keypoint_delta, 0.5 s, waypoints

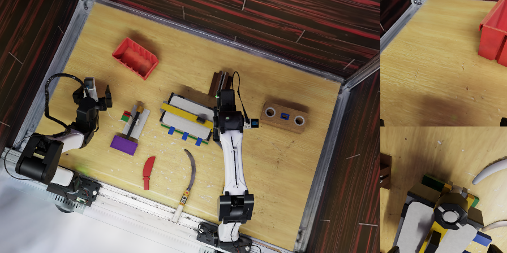R 110 1291 284, -1 98 18, 0 18 -98, 72. L -369 1394 452, -3 45 89, 100 6 0, 94. Camera 1469, 0 98 21, 100 0 0

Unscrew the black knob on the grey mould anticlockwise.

R499545526502521455503488461
